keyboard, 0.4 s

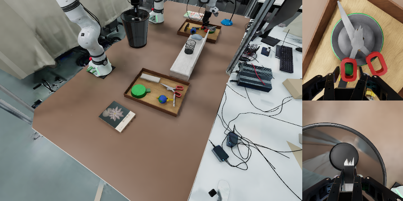R -137 594 1323, 0 100 -1, 5 -1 -100, 24. L 600 819 1605, -2 100 -1, 6 0 -100, 52. Camera 866, -1 82 57, 100 1 0

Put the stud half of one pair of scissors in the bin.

R> f13 x24
